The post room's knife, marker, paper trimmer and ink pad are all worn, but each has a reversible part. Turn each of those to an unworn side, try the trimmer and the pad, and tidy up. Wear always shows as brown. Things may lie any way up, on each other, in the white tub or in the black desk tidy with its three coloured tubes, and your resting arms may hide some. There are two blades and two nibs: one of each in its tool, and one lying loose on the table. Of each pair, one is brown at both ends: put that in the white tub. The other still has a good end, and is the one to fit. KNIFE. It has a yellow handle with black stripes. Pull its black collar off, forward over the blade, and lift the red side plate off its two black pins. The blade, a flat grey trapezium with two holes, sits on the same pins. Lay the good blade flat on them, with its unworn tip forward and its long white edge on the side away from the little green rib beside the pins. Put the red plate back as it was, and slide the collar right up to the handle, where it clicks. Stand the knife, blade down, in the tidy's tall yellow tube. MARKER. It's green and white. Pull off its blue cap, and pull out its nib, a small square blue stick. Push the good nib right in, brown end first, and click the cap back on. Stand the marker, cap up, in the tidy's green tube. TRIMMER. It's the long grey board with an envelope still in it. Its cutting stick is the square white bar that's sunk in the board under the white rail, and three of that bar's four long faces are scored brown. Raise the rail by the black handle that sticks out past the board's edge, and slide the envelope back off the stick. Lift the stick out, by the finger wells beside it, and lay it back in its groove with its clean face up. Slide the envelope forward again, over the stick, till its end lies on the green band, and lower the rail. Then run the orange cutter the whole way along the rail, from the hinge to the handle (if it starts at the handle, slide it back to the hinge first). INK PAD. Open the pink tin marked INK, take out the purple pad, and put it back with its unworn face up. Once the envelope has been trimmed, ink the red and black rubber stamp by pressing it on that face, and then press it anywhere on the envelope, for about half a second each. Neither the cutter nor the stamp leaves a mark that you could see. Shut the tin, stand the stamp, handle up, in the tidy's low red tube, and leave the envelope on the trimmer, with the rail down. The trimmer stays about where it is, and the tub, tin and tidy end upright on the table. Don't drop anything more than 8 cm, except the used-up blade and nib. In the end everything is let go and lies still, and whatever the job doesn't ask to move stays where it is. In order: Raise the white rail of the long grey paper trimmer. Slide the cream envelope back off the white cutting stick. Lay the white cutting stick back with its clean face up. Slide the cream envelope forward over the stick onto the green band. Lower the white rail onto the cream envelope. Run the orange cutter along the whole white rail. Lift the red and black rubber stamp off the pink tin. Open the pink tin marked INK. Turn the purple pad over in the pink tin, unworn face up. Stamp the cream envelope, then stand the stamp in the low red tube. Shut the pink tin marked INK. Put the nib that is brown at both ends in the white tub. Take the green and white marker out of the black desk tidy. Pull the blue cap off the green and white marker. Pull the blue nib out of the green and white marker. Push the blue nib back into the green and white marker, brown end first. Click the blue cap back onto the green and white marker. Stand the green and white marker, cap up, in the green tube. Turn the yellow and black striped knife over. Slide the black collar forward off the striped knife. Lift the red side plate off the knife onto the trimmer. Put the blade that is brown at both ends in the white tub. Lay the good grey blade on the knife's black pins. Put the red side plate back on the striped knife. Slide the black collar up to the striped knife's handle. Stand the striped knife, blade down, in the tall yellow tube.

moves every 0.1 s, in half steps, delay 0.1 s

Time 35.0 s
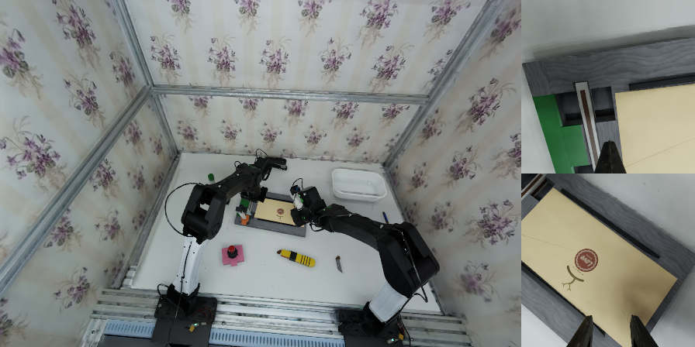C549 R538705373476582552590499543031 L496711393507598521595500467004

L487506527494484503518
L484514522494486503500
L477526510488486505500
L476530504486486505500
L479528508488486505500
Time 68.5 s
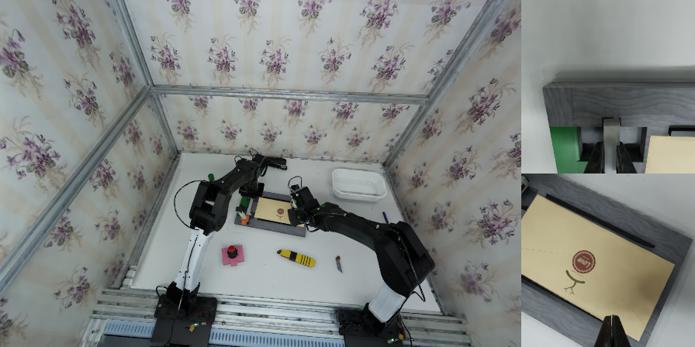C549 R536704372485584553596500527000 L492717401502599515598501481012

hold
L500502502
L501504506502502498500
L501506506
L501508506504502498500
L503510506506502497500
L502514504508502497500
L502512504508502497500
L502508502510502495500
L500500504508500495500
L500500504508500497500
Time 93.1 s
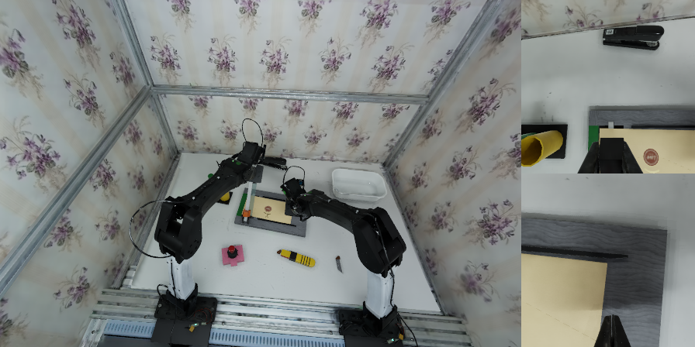C549 R539709380506588547599500488000 L493677405513577563598501479018

L510568537478500504500
L509576535476500504500
L509582531476500504500
L506582524476500504500
L506580518478500504500
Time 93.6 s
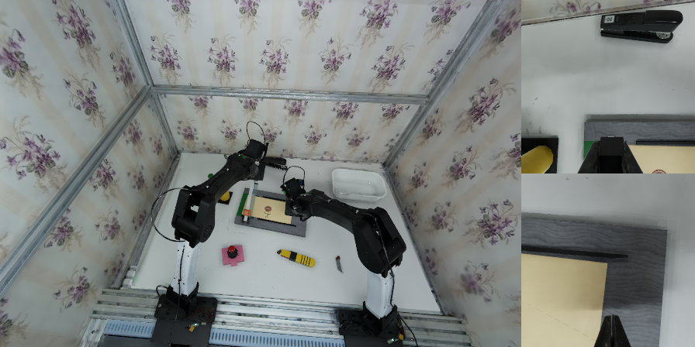C549 R539709380506588547599500488000 L495688413511583555598501479018

L503578512476500504500
L503580508476500504500
L502562500480500504500
L500560496482500504500
L499556492482500504500
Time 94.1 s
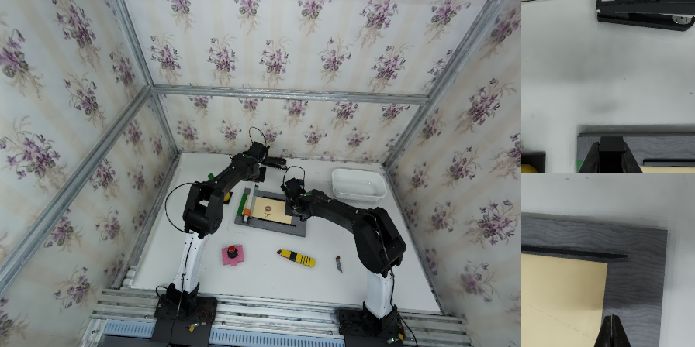C549 R539709380506588547599500488000 L496699418510587549598500479018

L499560492480500504500
L499558492482500504500
L497554490482500504500
L497546488484498504500
L497546486484500504500
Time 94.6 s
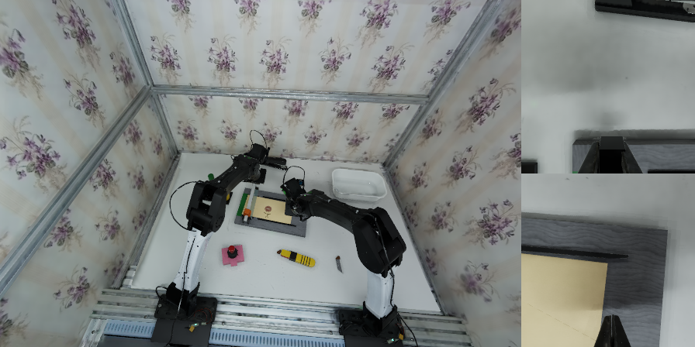C549 R539709380506588547599500488000 L496704419510589545598500479018

L497548486484498504500
L497550486484500504500
L497552486482500504500
L497548486482498504500
L496540484484498504500
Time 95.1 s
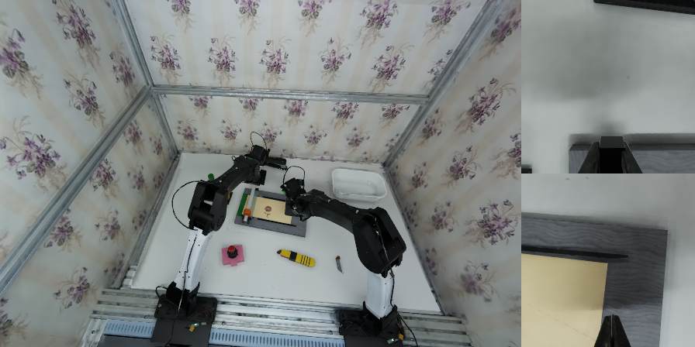C549 R539709380506588547599500488000 L496708419509590544598500479018

L496532484486498503500
L496528484488498503500
L496528484488498503500
L495526484488498503500
L495526484488498503500
L495522484488498503500
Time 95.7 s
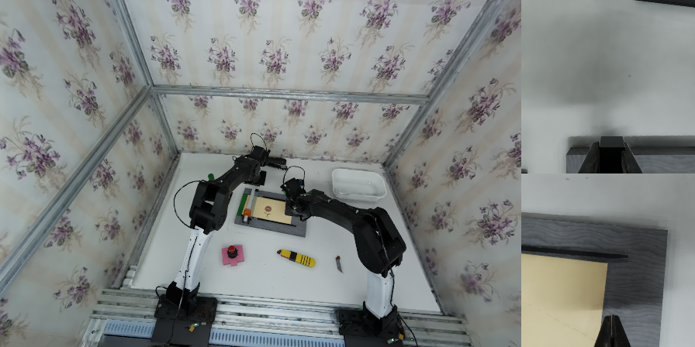C549 R539709380506588547599500488000 L496710419509590542598500479018

L495516484490498503500
L495510488492500501500
L495502492
L498498496
L502498496
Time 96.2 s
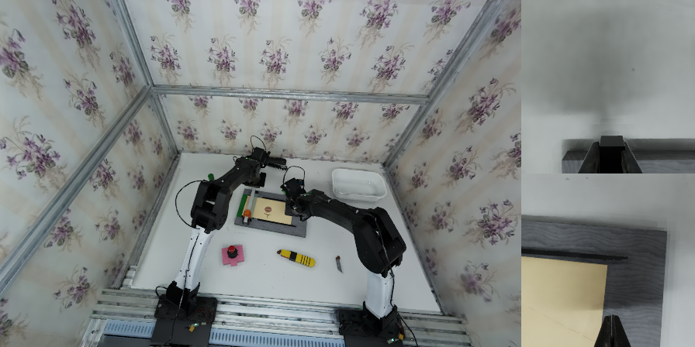C549 R539709380506588547599500488000 L496713418508592539598500480018

L502498496
L502498496
L502498496
L502498496
L502498496
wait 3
L502498498500500500527
L500498498500500500527
L499494510506498501515
L496488524512498503500
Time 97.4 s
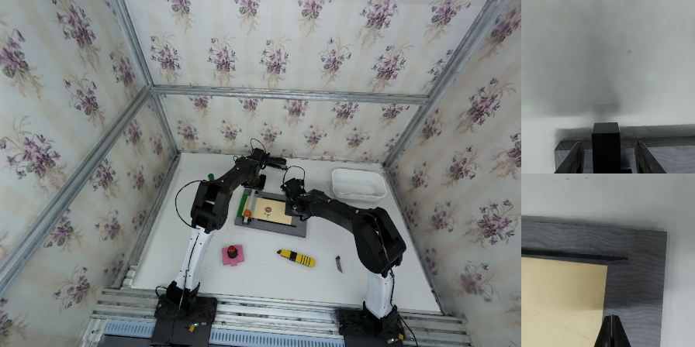C549 R539709380506588547599500488000 L496714414509594532598497479044

L498488524514498503500
L498488524514498503500
L495472515512498503500
L494456501508498501500
L493440489
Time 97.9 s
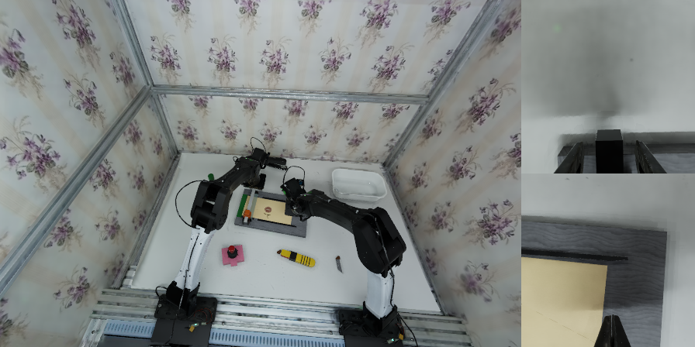C549 R539709380506588547599500488000 L496714416508593535598499479044

L492424481
L494432482
L497450486
L497474488
L497488488
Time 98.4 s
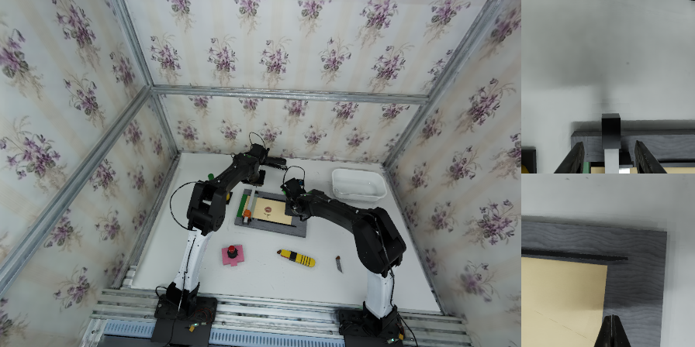C549 R539709380506588547599500488000 L495705415509592538598499479044

L497488490
L497488490
L497486492
L500486496
L500486498
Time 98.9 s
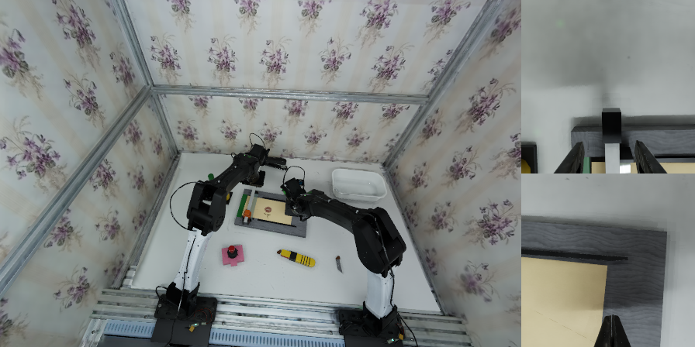C549 R539709380506588547599500488000 L495705414508593537598500479044

L500490500
L500496502
hold
hold
hold
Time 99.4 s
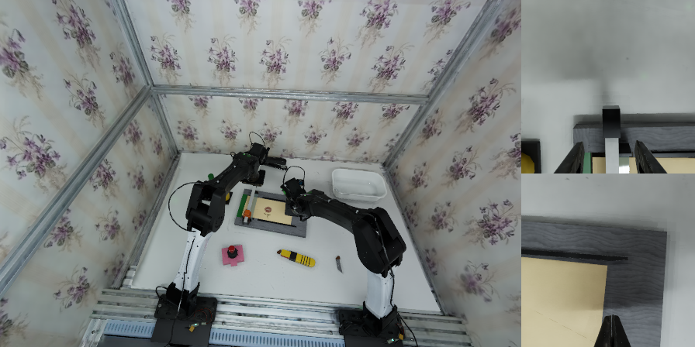C549 R539709380506588547599500488000 L495704414508592538598500479044

L493498471
L489492443498500500500
L488486441
L497468446
L497468448508498495500
L490478433
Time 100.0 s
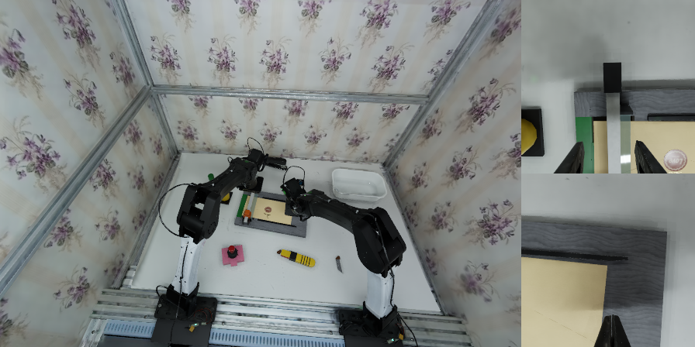C549 R539709380506588547599500488000 L492702401507594534598500479044

L494484454
L493484452504498498500
L493486452
L490488441500498498500
L493486448
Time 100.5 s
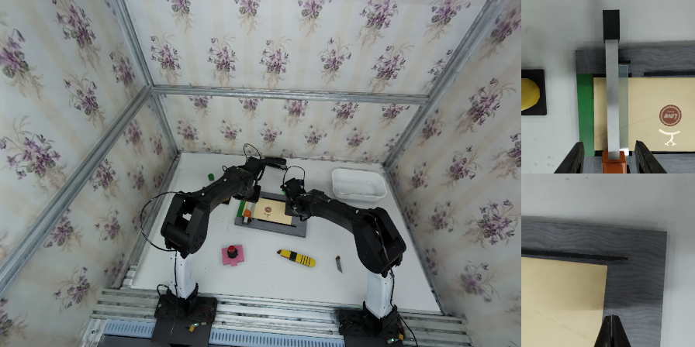C549 R539709380506588547599500488000 L489699387507594534598500479044

L494486460
L493494467
L493500473
L496502478
L498502482
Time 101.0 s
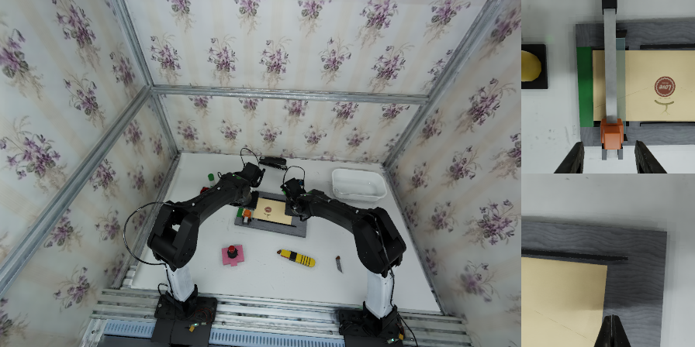C549 R539709380506588547599500488000 L487696378508594534598499479044

L499500486
L499500486500498500500
L499500486
L497500486
L497504490
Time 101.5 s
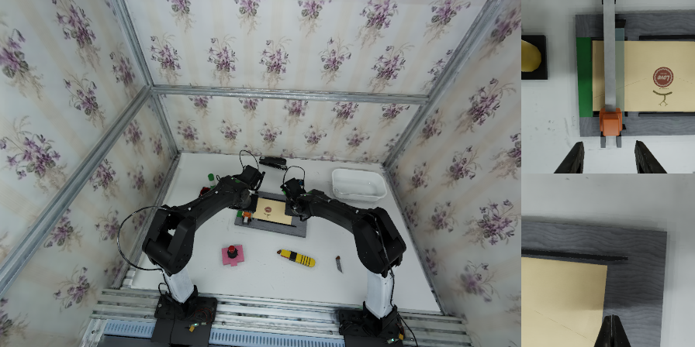C549 R539709380506588547599500488000 L487695375508593535598499480044

L497504494
L498506498
L498508498
L498508498
L498508498
L498506498
L500506498
L500506498
L500504498
L500504500
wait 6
L503520506
L503532510
L505542514
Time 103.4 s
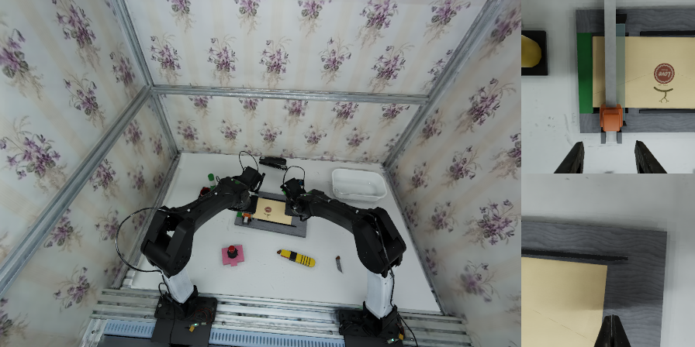C549 R539709380506588547599500488000 L487696374507594534598499480044

L505532514
L505524516
L505516516
L505518514
L505522512502500500500
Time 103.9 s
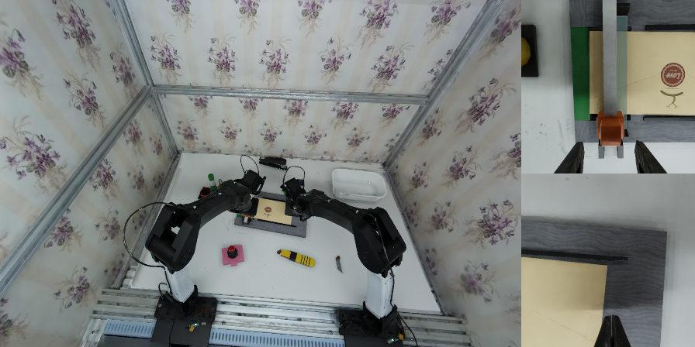C549 R539709380506588547599500488000 L487701375507594533598500480044

L505518510
L505516510
L503516508
L501518508
L501514506
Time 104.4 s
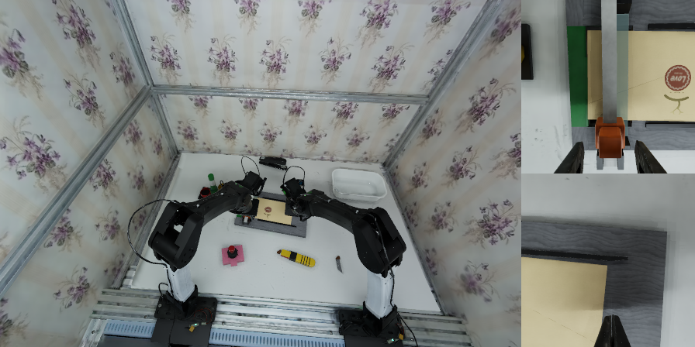C549 R539709380506588547599500488000 L488704375506594533598500481044

L503510506
L503504508
L503504506
L501504506
L501504506
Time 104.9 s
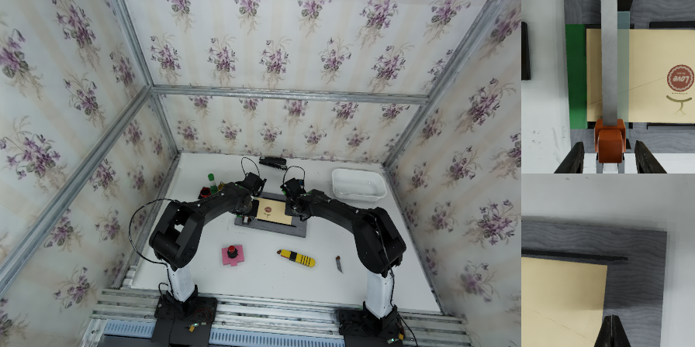C549 R539709380506588547599500488000 L488705375506594533598500481044

L500504504502500500495
L500504502500500500495
L500502502500500500495
L500500502500500500495
L502498500500502500495
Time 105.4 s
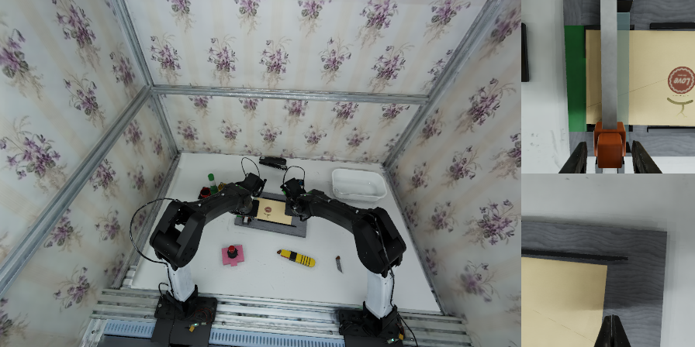C549 R539709380506588547599500488000 L488706376507594534598500481038

L500498500500502500495
L500498500500500500495
L500498500500500500495
L500498500500500500495
L500498500500500500495
